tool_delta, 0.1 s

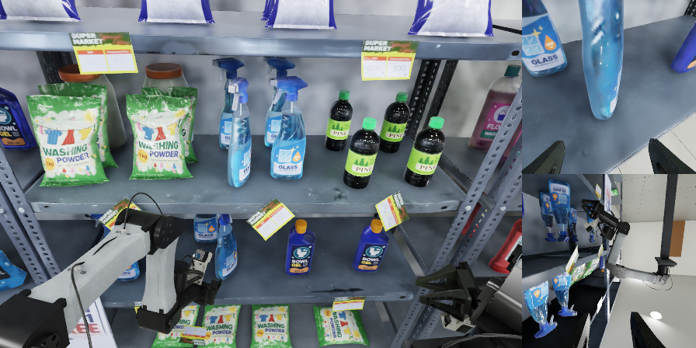R 344 528 397, -95 25 18, -19 1 -98, 37. L -133 781 617, 39 45 80, 90 -2 -43, 77. Camera 873, 2 55 84, 100 -3 0

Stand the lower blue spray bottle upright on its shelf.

R500500500500500500499 L528490469499497502501
